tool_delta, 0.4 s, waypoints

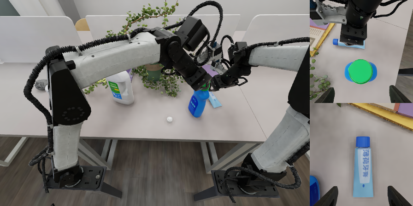R 311 460 486, -11 93 35, 95 0 32, 71. L 170 325 386, 64 73 24, 36 -1 -93, 76. Camera 548, -1 77 64, 100 1 0

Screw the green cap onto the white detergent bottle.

R500500500500500500501 L500498546501502500501
